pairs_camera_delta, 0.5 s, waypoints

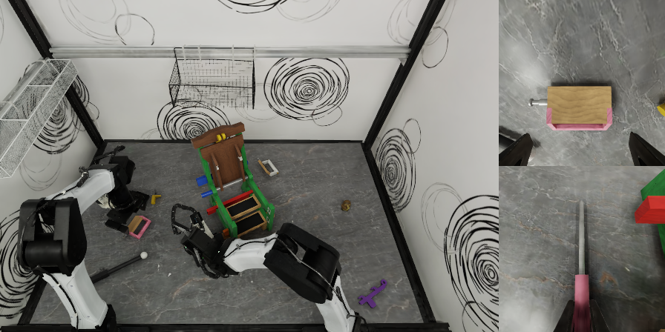R -147 251 929, -33 2 94, 87 -37 32, 12. L -379 176 941, -2 63 77, 35 -72 60, 92. Camera 897, 1 -64 -77

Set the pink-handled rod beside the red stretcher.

R: position x=-3 y=+3 z=+5 rotation rx=+0.3 ry=-0.7 rz=+0.4 grip=-12 | L: position x=+0 y=+0 z=+0 grip=+1
